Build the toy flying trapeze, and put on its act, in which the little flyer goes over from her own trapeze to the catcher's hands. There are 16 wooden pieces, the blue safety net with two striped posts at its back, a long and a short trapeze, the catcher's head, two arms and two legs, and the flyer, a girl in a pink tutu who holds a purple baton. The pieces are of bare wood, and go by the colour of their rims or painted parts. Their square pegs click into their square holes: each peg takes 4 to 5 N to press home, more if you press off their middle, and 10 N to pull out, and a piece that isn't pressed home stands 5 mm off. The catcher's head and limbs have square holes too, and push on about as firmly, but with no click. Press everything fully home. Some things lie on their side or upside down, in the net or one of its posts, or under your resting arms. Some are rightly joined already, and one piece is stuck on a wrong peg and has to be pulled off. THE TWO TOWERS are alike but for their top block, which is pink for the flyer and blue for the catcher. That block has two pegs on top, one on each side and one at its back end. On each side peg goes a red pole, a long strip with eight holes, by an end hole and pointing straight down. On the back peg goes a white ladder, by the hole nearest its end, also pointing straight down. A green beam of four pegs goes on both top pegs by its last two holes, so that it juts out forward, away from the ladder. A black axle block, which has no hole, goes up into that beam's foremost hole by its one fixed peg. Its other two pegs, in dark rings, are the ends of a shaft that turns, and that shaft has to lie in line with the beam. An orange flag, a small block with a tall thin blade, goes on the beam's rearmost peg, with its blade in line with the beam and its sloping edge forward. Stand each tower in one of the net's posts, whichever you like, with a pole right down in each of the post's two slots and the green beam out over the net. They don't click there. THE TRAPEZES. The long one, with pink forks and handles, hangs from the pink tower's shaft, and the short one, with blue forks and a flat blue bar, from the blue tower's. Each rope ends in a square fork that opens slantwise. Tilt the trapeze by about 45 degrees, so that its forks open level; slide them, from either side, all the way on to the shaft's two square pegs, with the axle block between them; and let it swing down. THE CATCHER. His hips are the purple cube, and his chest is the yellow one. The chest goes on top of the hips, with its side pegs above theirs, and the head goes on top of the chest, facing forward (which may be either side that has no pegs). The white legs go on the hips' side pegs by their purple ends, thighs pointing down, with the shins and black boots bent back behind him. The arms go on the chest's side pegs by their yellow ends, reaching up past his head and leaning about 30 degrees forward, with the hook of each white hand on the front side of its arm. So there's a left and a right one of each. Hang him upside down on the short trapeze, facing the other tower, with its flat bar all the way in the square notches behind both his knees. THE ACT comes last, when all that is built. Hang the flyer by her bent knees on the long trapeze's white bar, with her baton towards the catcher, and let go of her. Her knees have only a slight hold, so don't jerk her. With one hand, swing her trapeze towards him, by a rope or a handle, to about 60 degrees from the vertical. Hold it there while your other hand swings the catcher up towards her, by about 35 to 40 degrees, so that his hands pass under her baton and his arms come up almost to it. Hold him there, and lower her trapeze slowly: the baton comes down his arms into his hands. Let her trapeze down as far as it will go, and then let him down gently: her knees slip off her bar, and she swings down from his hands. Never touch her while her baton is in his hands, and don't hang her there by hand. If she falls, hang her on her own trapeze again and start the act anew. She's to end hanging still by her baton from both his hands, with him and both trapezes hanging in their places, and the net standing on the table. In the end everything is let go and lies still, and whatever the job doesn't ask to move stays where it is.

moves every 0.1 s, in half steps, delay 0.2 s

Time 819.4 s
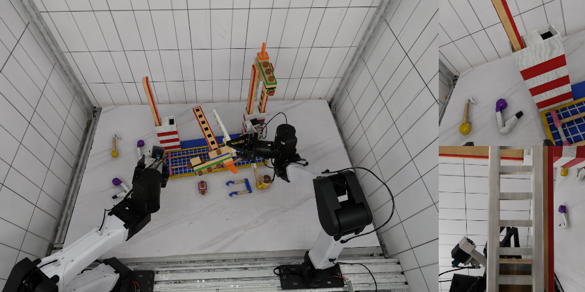C557 R507682367401505514505600505031 L444684360484528595595532506044

R500492496 L507476580511492453500
R501492497 L505478553510496466500
R501492497 L504478545510496475500
R501494497 L502482541507496481500
R501494497 L500484547507496484500
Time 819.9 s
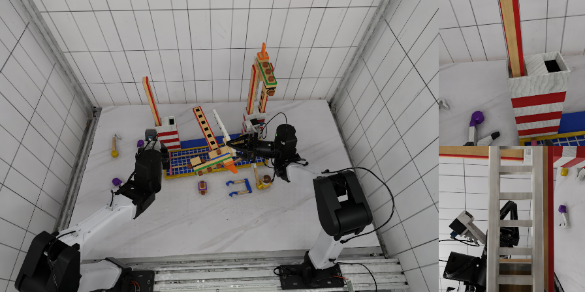C557 R507682367401505514505600505031 L445683372488529595599509510044

R501494497 L497486544506496487500
R501494497 L497486537506496487500
R501494497 L496486533505496490500
R501494497 L496486524504496491500
R501494497 L494488525505494492500
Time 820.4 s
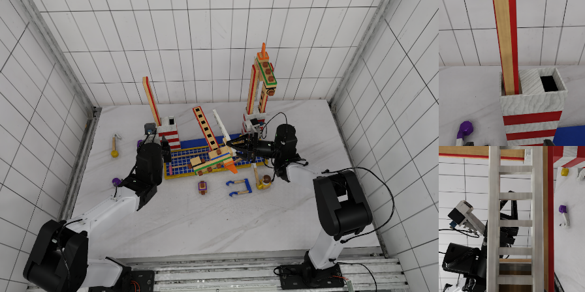C557 R507682367401504514505600505031 L446682378489528595599504510044

R501494497 L492490526503494493500
R501496497 L492492529503494493500
L491492527503494493500
L491490520503494493500
L493490516503496493500
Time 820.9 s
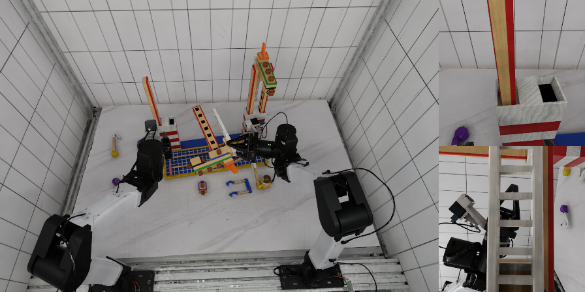C557 R507681367401504514505600507031 L446682381489528596599503511044

L494490513502496496500
L491490512502494496500
L491492512502494496500
L491492512502494496500
L491492512502494496500
L491492512502494496500
L491492512502494496500
L492494510502494496500
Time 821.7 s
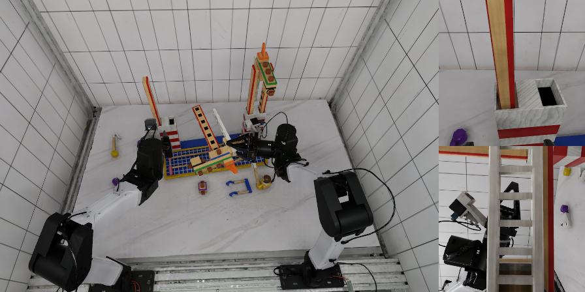C557 R507681367401504514505600507031 L446682382489527596599502510044

L491496505
L494498501
L494500501
L494500501
L494500501
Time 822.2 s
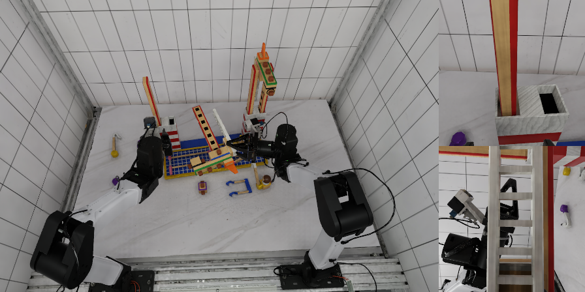C557 R507681367401504514505600506031 L446681383488526596599500512044

L496500500
L496500500
L496500500
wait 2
L496504512
L496506524
L494510536503498501500
L496510540
L500506535
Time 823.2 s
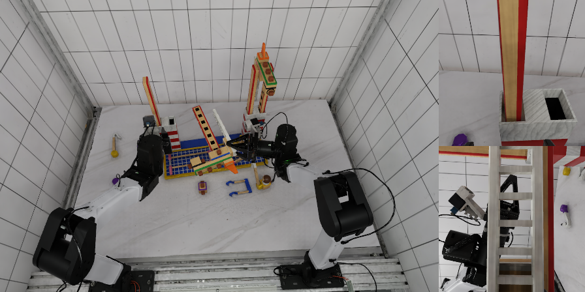C557 R507681367401504514505600506031 L444682386486526595599501514044

L503500528503502501500
L506496525
L506496517
L505502516
L504504514
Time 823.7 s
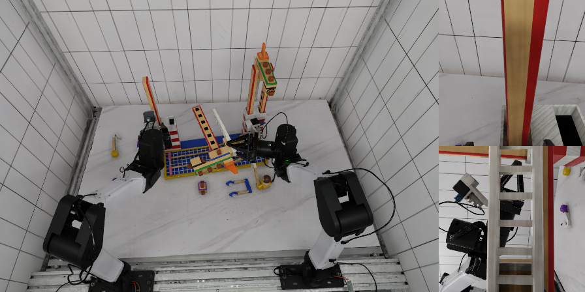C557 R507681367401504514505600506031 L443684392484525595599500517044

L506504517
L506504517
L506504517
L507504512
L507502507
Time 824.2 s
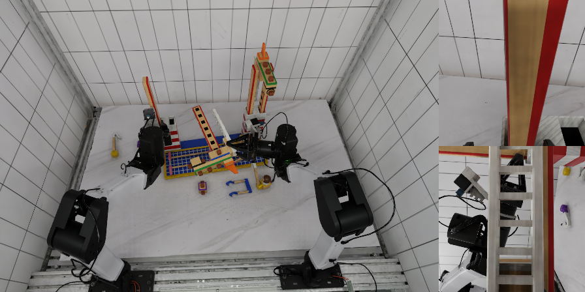C557 R507681367401504514505600506031 L443684395483525595598499517044

L507502503499506503500
L508500502
L508500502
L508500502
L508500502
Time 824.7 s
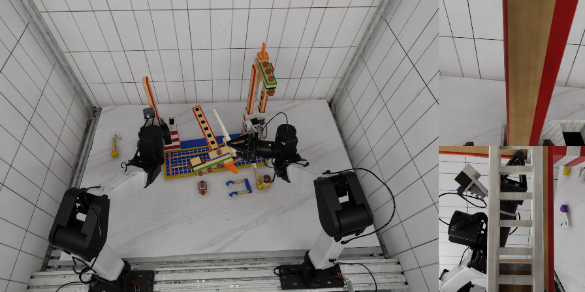C557 R507681367401504514505600506031 L442684396484525595599499517044

L507502500
L505502501
L504502500
L503502501
hold
hold
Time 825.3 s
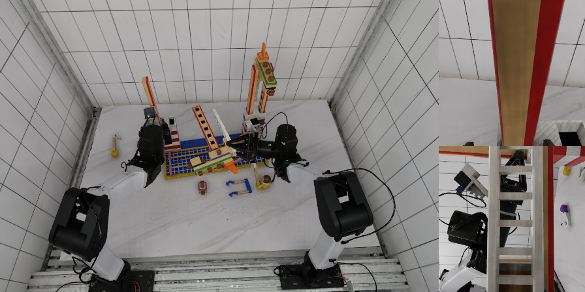C557 R507681367401504514505600506031 L443684396485525596599500515044

hold
hold
hold
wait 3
L500500500500500500460
L500500500500500500460
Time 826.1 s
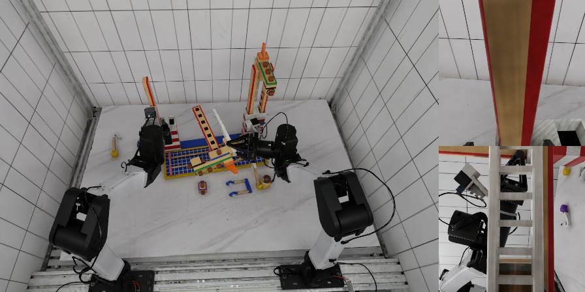C557 R507681367401504514505600506031 L443685396486525596599500515033

L500500500500500500478
L497502499500498500485
L499502498500498500485
L497502499500498500485
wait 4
L498490501503498498490
L500480504506500499490
L500470504510500496490
L500462504512500497490
L501452506516498495490
L500442507519498493490
L500434507519498493490
L500428507519498493490
L501420506519498493490
L500412504519498493490
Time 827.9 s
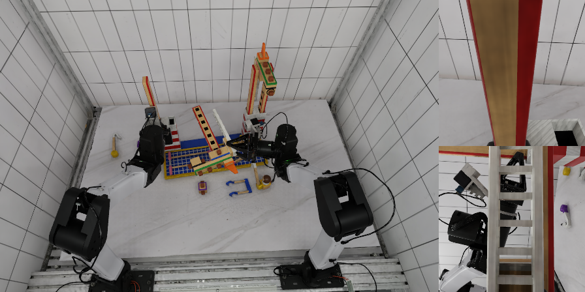C557 R507681367401504514505600506031 L444684396487526596599500514015

L500404504520498495490
L499396503522500494490
L499388503523500495490
L499380503525500494490
L500372500527500495490
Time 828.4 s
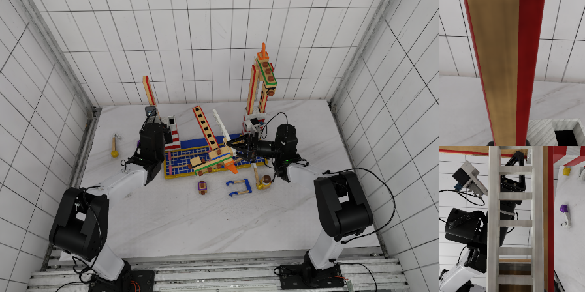C557 R507681367401504514505600506031 L444684396486529595599501514015

L500364500529500494490
L500362500529500494490
L499362498528500497490
L499360498528502497490
L499358498528502497490
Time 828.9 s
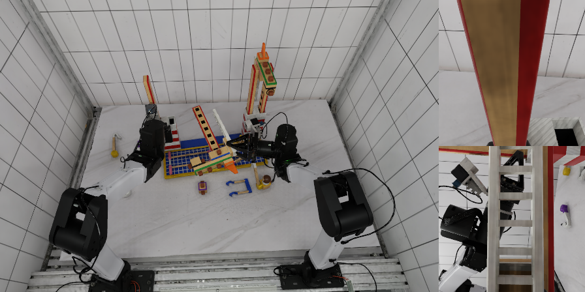C557 R507681367401504514505600506031 L444684396486534593599501515015

L498358497529502498490
L500356496529502498490
L498356497531502497490
L498356497534502498490
L499356498536502497490
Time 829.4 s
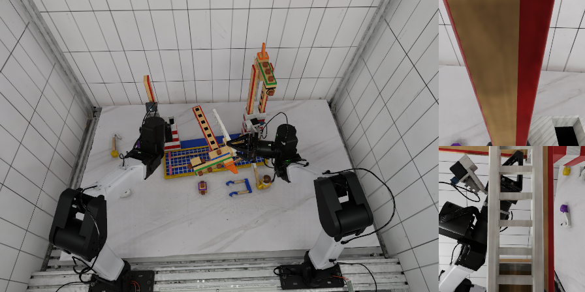C557 R507681367401504514505600506031 L444684396485538591599502515015

L499356498537502499490
L499356498537502499490
L499356498537502499490
L499356498537502499490
L499356498537502499490
L499356498537502499490
L499356498537502499490
L498364497534502498490
L498372497534502498490
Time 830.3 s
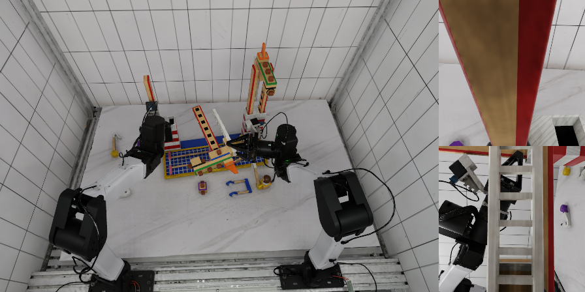C557 R507681367401504514505600506031 L444684396486539591599503515015

L498376497532502499490
L498376497532502499490
L498376497532502499490
L498376497532502499490
L498376497532502499490
L498376497532502499490
L499378498532502499490
L497384499532502499490
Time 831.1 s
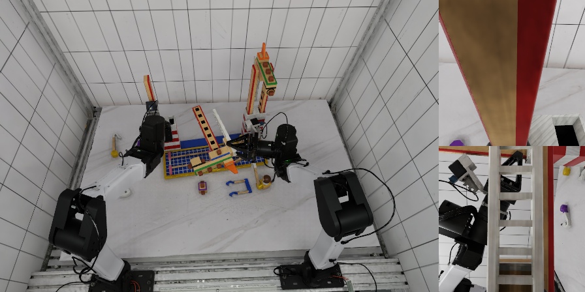C557 R507681367401504514505600506031 L444683396486539591599503513015

L497398502531498497490
L497408507531498493490
L498410508531498493490
L498412508531498493490
L498412508531498493490
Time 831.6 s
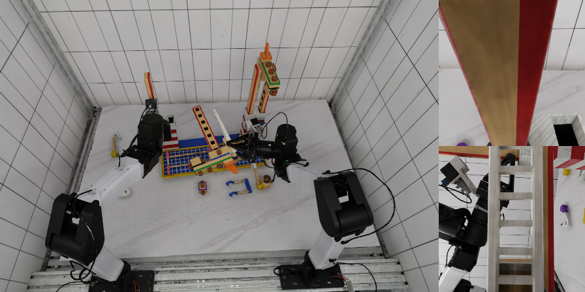C557 R507681367401504514505600506031 L444680395487539591599505512015

L498412508531498493490
L498410508531498493490
L498410508531498493490
L498412508531498493490
L498414508530498491490
L498416508530496491490
L498416508530496491490
L498416508530496491490
L498416508530496491490
L496416509530496491490
L498418508530496491490
L497424511527496491490
L498432513526496489490
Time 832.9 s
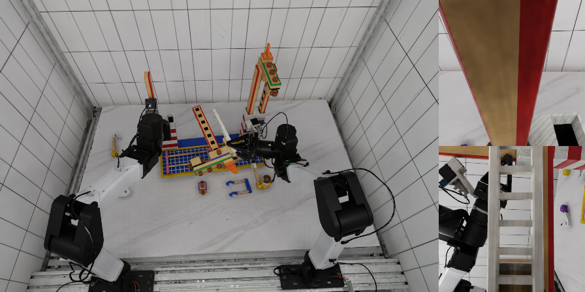C557 R507681367401504514505600506031 L444678394487537592599507511015

L498436513526496489490
L498438513525496487490
L498438513525496487490
L498438513525496487490
L498438513525496487490
L498438513525496487490
L498440513525496487490
L498442513525496487490
L497444511525496487490
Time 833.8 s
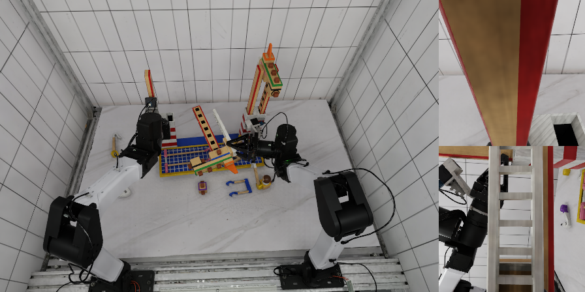C557 R507681367401504514505600506031 L444677394487536592599508511015

L497444511524496485490
L497444511524496485490
L498446513524496485490
L498446513524496485490
L498446513524494485490
L498446513524496485490
L500500500500500500490
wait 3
L502496503
L502496503
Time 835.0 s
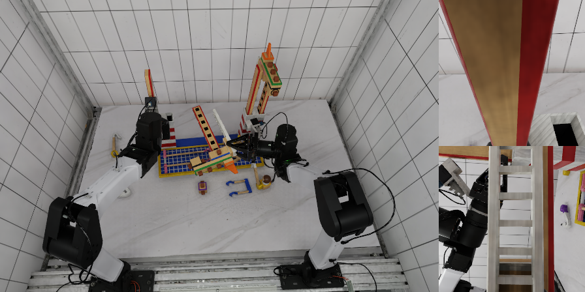C557 R507681367401504514505600506031 L444677394486537592599509511015

L502496503
L502496503
L501498502502500499490
L500500500
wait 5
L501492506511500495490
L502484511520498490490
L502476515529498487490
L502468518538496482490
L502454518540496480490
L504436518541496479490
L503420517543496478490
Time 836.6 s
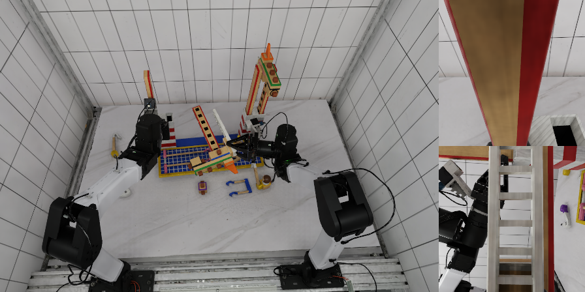C557 R507681367401504514505600506031 L443676394487532594599507512015

L502414515543496478490
L508436509531500481490
L521518511499506491490
L528646527460508503490
L537732550433510513490
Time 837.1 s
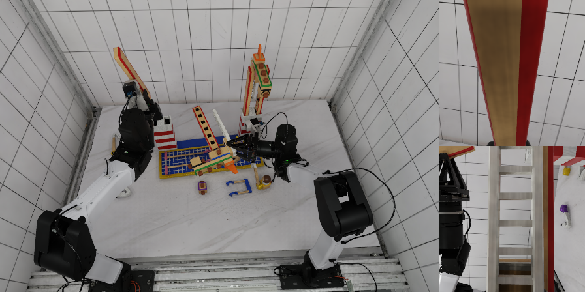C557 R507681367401504514505600506031 L439632391482484597597484515015

L541758555423510516490
L541758555423510516490
L542758557423512516490
L542758557423512516490
L542758557423512516490
